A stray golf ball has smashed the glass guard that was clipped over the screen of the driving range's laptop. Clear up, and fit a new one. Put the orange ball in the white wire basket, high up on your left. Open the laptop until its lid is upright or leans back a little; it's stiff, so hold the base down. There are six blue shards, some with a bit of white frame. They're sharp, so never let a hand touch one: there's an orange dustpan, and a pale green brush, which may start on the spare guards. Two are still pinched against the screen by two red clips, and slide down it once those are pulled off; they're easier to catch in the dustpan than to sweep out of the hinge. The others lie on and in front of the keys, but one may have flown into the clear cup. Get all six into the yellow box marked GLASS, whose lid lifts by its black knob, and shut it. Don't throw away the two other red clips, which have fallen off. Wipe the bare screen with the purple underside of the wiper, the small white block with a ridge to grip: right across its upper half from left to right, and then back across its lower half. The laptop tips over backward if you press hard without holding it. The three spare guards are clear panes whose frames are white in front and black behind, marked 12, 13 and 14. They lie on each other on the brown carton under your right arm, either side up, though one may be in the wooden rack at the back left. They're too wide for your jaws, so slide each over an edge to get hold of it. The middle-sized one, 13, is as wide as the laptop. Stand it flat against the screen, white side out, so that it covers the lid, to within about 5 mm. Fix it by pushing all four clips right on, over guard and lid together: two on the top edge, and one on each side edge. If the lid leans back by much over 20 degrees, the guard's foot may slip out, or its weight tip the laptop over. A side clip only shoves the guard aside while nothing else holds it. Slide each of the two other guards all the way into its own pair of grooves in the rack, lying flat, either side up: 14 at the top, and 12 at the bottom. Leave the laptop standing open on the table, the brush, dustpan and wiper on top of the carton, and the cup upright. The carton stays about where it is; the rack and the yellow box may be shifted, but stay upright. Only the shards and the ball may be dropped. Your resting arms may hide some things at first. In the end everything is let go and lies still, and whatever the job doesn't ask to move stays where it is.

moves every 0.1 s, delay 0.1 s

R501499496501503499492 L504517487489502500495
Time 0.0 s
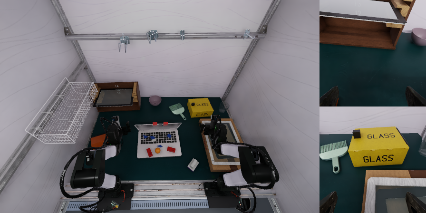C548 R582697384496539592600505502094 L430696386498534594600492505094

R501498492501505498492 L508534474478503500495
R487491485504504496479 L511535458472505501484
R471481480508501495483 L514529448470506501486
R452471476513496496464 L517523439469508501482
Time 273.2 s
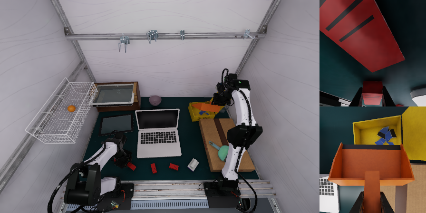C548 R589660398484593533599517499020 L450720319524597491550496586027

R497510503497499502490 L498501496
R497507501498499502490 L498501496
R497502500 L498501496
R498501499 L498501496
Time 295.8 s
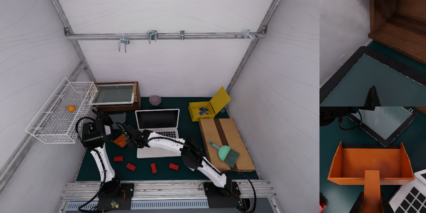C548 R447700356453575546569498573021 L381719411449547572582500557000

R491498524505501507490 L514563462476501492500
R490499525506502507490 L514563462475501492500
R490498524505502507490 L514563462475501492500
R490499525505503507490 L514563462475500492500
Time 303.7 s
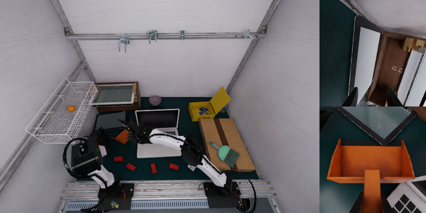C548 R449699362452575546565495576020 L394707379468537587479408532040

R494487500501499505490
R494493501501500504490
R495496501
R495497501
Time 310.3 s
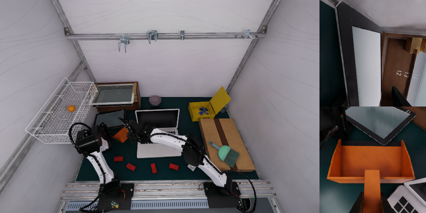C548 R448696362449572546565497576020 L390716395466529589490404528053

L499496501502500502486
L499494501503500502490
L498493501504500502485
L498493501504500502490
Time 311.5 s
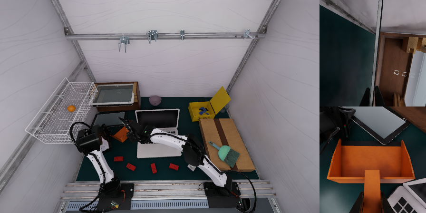C548 R448696362448571547565497576020 L389715395466525590492403524008

L499492501504500502491
L499492501503500502491
L499494500503500502495
L499494500
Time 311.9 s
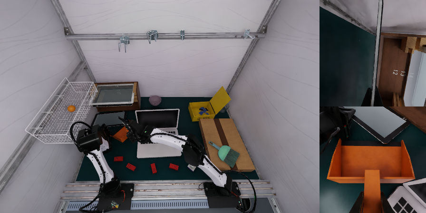C548 R448696362448571547565497576020 L389715396465524591493403523005

L499494500
L499494500
L499495500
L499495500
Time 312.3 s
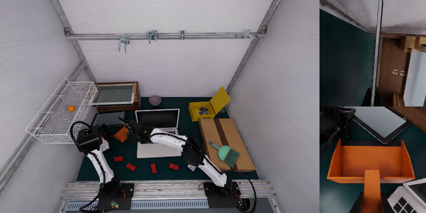C548 R448696362448571547565497576020 L389714396465523591494403522005

L500496500
L500497500
L500498500
hold
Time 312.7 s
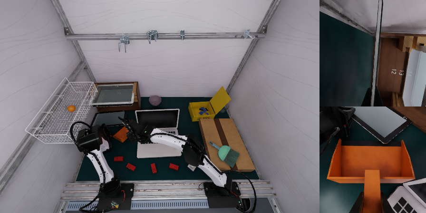C548 R448696362448571547565497576020 L389713396465522591495402521005

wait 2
L500490497504499501496
L500481494509498502496
L501477494511498503496
L501477495511499504496
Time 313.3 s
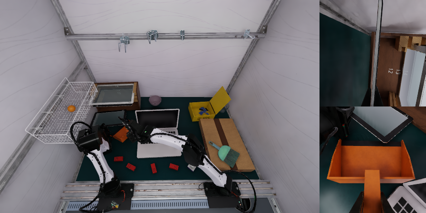C548 R448696362448571547565497576020 L390710394464516592495401515005

L503485498509500503496
L506495498505500502496
L506502499
L505503499
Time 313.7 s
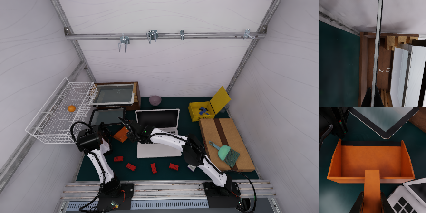C548 R448696362449572547565497576020 L390707394464509593497400509005

L503498500
L501497499502500502496
L501497499
L501497499
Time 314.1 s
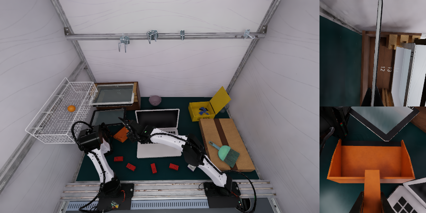C548 R448696362449572547565497576020 L391708394464509593497400509005

L501496500
L501495500503500502496
L501494501503500502496
L500493501503500502496
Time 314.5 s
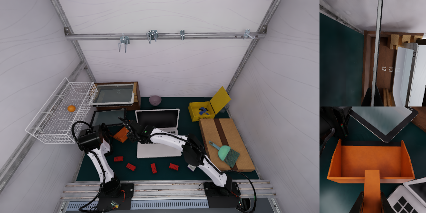C548 R448696362449572547565497576020 L391709394464511593496401510005

L500490501504500503496
L500489501504500503496
L500489501504500503496
L500489501504500502496
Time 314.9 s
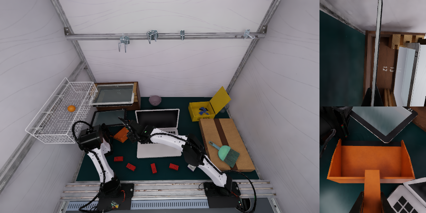C548 R448696362449572547565497576020 L391709394464511593497401510005

L499489501504500502496
L499489501504500502496
L500489501504500502496
L500489501504500502496
L500489501504500502496
L499490501504500502496
L499490501504500501496
L499490501504500501496
L499490501504500501496
L500490501504500501496
L500490501504500501496
L499490501504500501496
R506498492500501500490 L499490501504500501496
R513497484500502500490 L500490501504500501496
R523492475500503499490 L500495500502500500496
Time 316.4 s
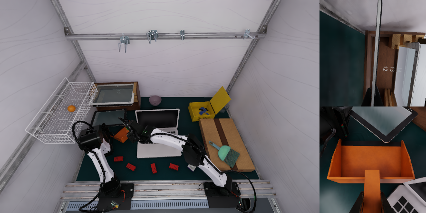C548 R450698361450573546565497576020 L391709394464511593497401510005

R526481469501503500490 L500500500499500499496
R516476477502503502490
R515474477502502502490 L502495500500501500496
R517479476501502501490 L503490500
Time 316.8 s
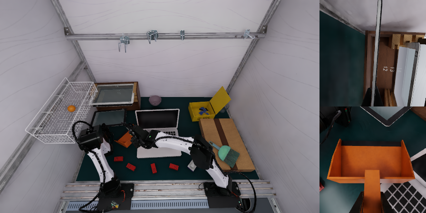C548 R456693352450573547565497576020 L391709394464511593497401510005

R525488472499502497490 L504486500500502500496
R527487468499501496490 L506484500500502499496
R528485467499500497490 L508488500499503499496
R530487469499500496490 L509496500497503498496
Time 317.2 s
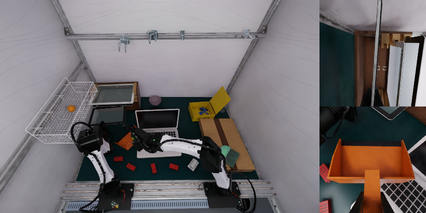C548 R463687343449573546565497576020 L392700394464503593500400503005

R536489475498500495490 L511500500496504497496
R541490480498500495490 L512501500497504497496
R545493483497499494490 L513500500497504497496
R548494484496499494490 L514503500497504496496
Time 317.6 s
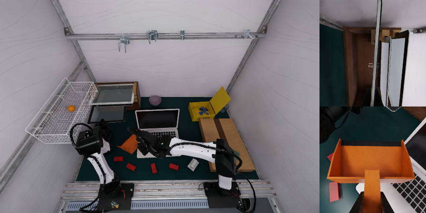C548 R473681336449573545564497577020 L394695394467498594501400499005

R547493485496499494490 L514505500498504496496
R548495485495499494490 L514506501498504496496
R549496487494499493490 L514507501498504496496
R550498489494499493490 L514505501498504497496
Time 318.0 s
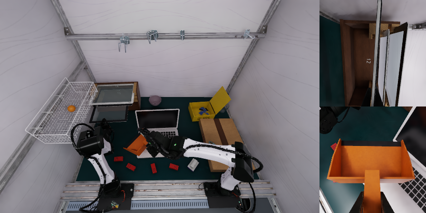C548 R486675332448574543563499578020 L398694395470498595499400498005

R550499489493499493490 L514504501499503497496
R551501490493500493490 L510503500499502498496
R551501491493500493490 L506502500
R550502492493500493490
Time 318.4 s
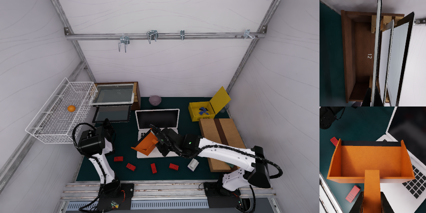C548 R499670330449575541564502577020 L402695395473500596498400499005

R550503494493501493490
R550505495493501493490
R548506496493502493490
R548507497494503493490
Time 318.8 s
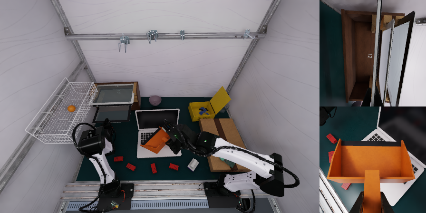C548 R514665332450576541568505574020 L402695395473500596497400499005

R548507498495503493490
R547508498495503493490
R547508500495504494490
R546509501495505494490
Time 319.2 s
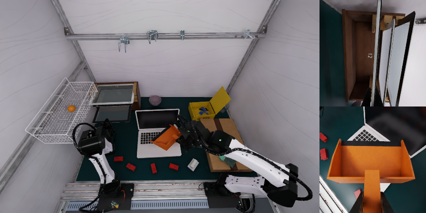C548 R527662334453576545573505568020 L402695395473500596497400499005

R543510501496505494490
R543511503496506494490
R543512504497507494490
R541512505497507495490
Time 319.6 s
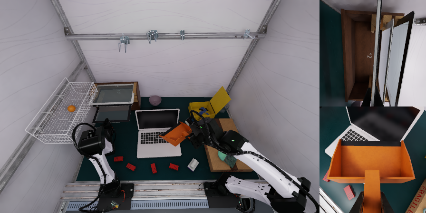C548 R541661338459575551580504559020 L402695395473499596497400499005

R539512507498508496490
R538511510499508497490
R536510511499508497490
R535511513500509498490
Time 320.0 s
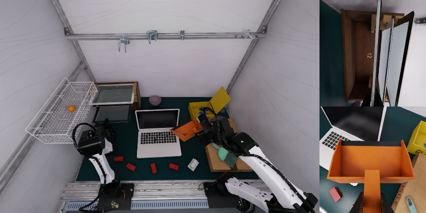C548 R555661343468574559588501547020 L402695395473499596497400499005

R534511514501509498490
R534512515501509499490
R534512517502508499490
R533512519503508500490
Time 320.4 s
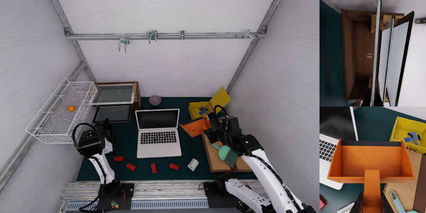C548 R568663348478572566594499533020 L402695395473499596497400499005

R532513520503508500490
R519510514502503500490
R518510515503503501490
R522512517503503501490
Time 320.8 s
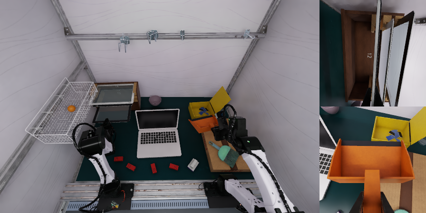C548 R578666353487569571598497522020 L402695395473499596497400499005

R529516520503505501490
R522512516502504501490
R520514517503502501490 L500502500
R521516519504501501490
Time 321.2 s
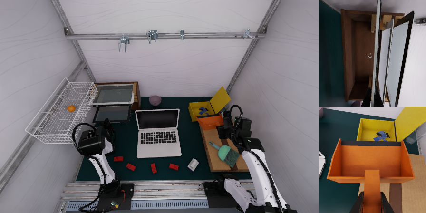C548 R588669357493566575599496512020 L402695395473499596497400499005

R528520521504503501490
R521516517
R519516516502500501490
R522518516502501501490
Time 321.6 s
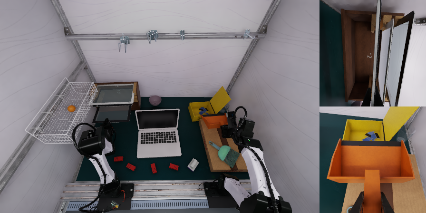C548 R598673362499563578600495505020 L402695395473499596497400499005

R528525517501502501490
R523524513
R516525510500500501490 L500502500
R510524508500499502490
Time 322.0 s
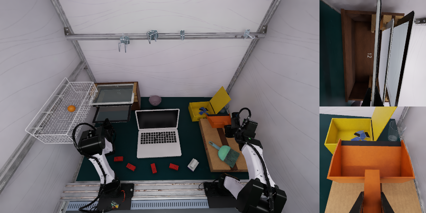C548 R607680365505563578600495498020 L402695395473499596497400499005

R507527506
R504525505498498503490 L499502500
R501522503498498502490
R497519502498497502490
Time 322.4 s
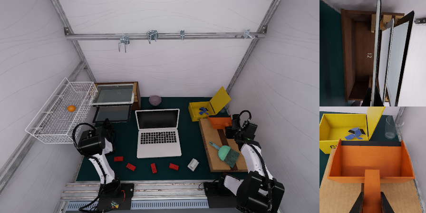C548 R610686366506563578600495497020 L402695395473499596497400499005

R496519500498497502490
R495520499497497503490 L500502500
R494520499497497503490
R495517500497497503490 L499502500
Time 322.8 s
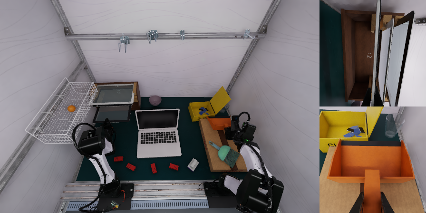C548 R610689366506562578600495497020 L402695395473499596497400499005

R495516499497497503490 L499502500
R494517499496497504490
R494517498496497504490
R494517498496497504490 L500502500
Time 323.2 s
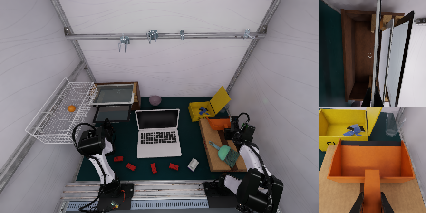C548 R610690366505563578600495497020 L402695395473499596497400499005

R495514498496498503490
R495513499497498503490
R495512499497498503490
R495512498496498503490
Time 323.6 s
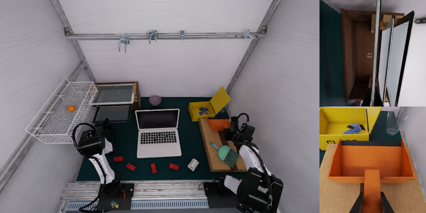C548 R610691366505563578600495497020 L402695395473499596497400499005

R495511498497498503490
R496507498498498502490
R497504498
R498502499
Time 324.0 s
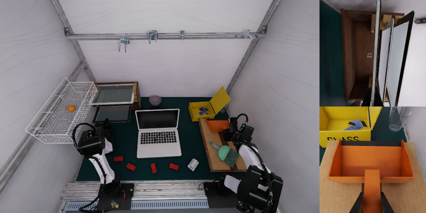C548 R609693366502565576600498499020 L402695395473499596497400499005

hold
hold
hold
hold
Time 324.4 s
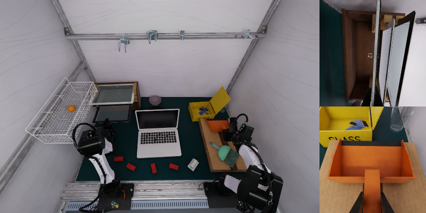C548 R609693366502565576600498500020 L402695395473500596497400499005

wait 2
R500501499499500501530 L499499503
R500500500499500501530 L499499506501501500496
R499500498498500501525 L498499509
R497500496496500502500 L498499512
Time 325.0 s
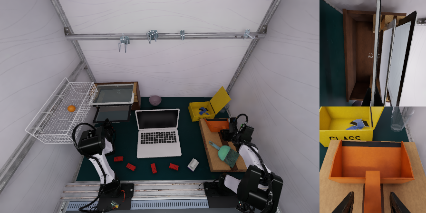C548 R608693365501565576600498500049 L402695395473500596497400499005

R494499488494499503500 L498501514
R492495481492498504500 L498505513501501500496
R497473479499501503500 L499510513
R503452480507504502500 L500513512
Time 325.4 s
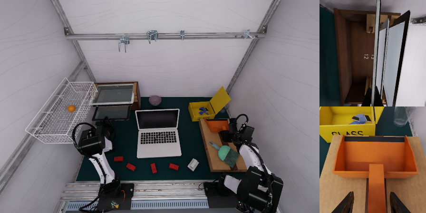C548 R607693362499568573600501501049 L401693398473497596498400496005

R507451492513509507500 L501510509
R508460502515512513500 L501507507
R507477514514514523500 L502507506
R507482521516516529500 L501508505
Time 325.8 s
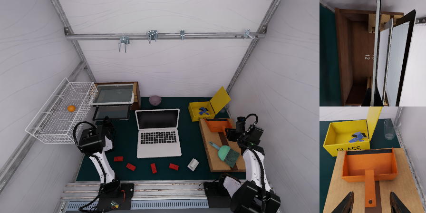C548 R610679361502556583599509491049 L401694400473497596498400496005

R508484526518516533500 L501508505
R508486527518516535500 L501508505
R509483528519514536500 L501506504
R510479529520513537500 L501502502
